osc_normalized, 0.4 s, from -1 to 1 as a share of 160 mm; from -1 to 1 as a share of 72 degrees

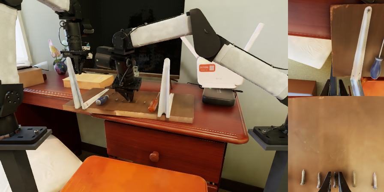R 248 77 35, 42 -3 -91, -23 -97 -7, 14. L 319 303 132, -1 1 -100, -24 -97 -1, 15. Camera -408 1 289, 94 2 -35, 2 -100 -1

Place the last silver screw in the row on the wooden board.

[0.001, -0.012, 0.221, 0.005, 0.005, 0.004, 0.69, 0.000, 0.000, 0.000, 0.000, 0.000, 0.000, 0.69]
